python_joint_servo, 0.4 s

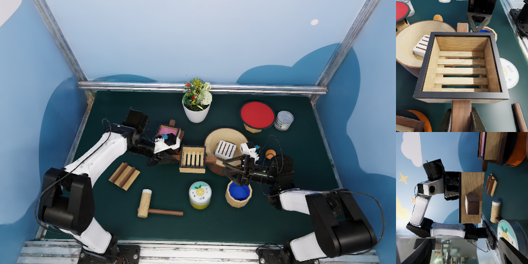R joints 13 89 22 63 -67 85, 266 -86 176, 19 98 -2, 1 -2 -100, 76. L joints -12 96 70 -48 55 70, 304 96 163, -2 -82 -57, -100 2 1, 20. Camera -80 7 901, 56 1 -83, 3 -100 1
right.servo_j([0.221, 1.547, 0.376, 1.094, -1.169, 1.481])
right.gripper.move(0.076)
left.servo_j([-0.215, 1.677, 1.229, -0.839, 0.957, 1.221])
left.gripper.move(0.020)

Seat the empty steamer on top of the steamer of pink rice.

right.servo_j([0.359, 1.245, 0.519, 0.283, -0.896, 1.325])
right.gripper.move(0.094)
left.servo_j([-0.218, 1.448, 1.013, -0.427, 0.778, 0.695])
left.gripper.move(0.000)
